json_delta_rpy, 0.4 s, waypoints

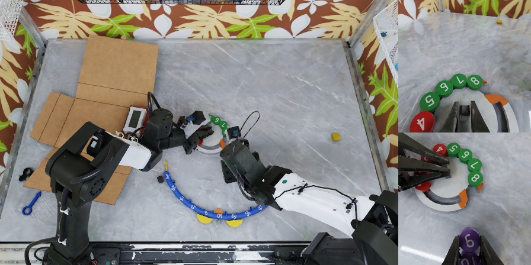R 276 -105 51, 60 16 -79, 26 -97 0, 25. L 371 -38 37, 34 -88 -34, -93 -36 0, 11. Camera -4 -2 854, 41 -1 -91, -1 -100 0

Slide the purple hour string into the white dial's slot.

{"right": {"position": {"x": -2.0, "y": -1.1, "z": -18.1}, "rotation": {"roll": 0.3, "pitch": 0.6, "yaw": -0.8}, "grip": 0.00}, "left": {"position": {"x": 0.5, "y": -0.3, "z": -0.5}, "rotation": {"roll": -0.1, "pitch": 0.1, "yaw": -0.1}, "grip": 0.00}}
